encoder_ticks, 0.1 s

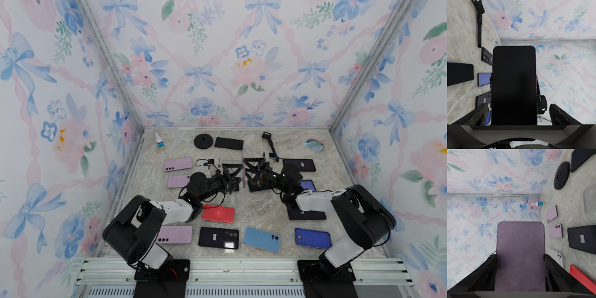R joints 30 96 36 59 -29 89, 345 -12 201, 52 86 -2, 0 -2 -100, 68. L joints -34 88 29 59 26 -89, 303 16 209, 50 -87 0, -1 0 100, 91. Camera -117 75 885, 63 0 -78, 0 -100 0
2387,3140,2463,2715,1721,3057,68,1667,3045,2377,2715,2348,1036,91

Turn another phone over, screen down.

2358,3133,2462,2696,1632,2966,28,1761,2980,2326,2700,2442,1037,92
